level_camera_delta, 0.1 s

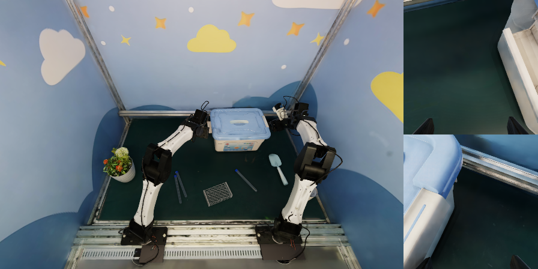R 438 722 683, -29 70 66, 91 -3 42, 69. L -4 764 646, 16 80 57, 97 -2 -24, 70. Camera 884, 0 77 64, 100 0 0

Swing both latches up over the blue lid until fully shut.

R502500500500500499501 L486473501506485459501
